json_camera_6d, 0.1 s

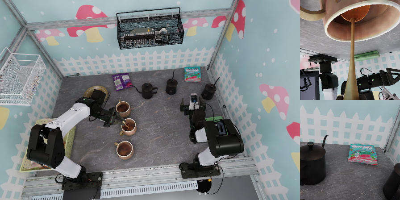R 242 -4 944, 3 -78 63, 99 -8 -14, 94. L -145 121 871, 78 41 47, 22 -89 40, 16. Camera 933, -2 -55 -84
{"right": {"position": [0.242, -0.004, 0.944], "rotation": [-0.162, -0.625, -0.764, 0.986, -0.080, -0.143], "gripper": 0.094}, "left": {"position": [-0.145, 0.121, 0.871], "rotation": [-0.586, 0.213, 0.782, 0.216, -0.889, 0.404], "gripper": 0.016}}

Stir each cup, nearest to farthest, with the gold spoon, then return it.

{"right": {"position": [0.242, -0.004, 0.944], "rotation": [-0.162, -0.625, -0.764, 0.986, -0.080, -0.143], "gripper": 0.094}, "left": {"position": [-0.139, 0.085, 0.832], "rotation": [-0.604, 0.215, 0.768, 0.202, -0.891, 0.408], "gripper": 0.000}}
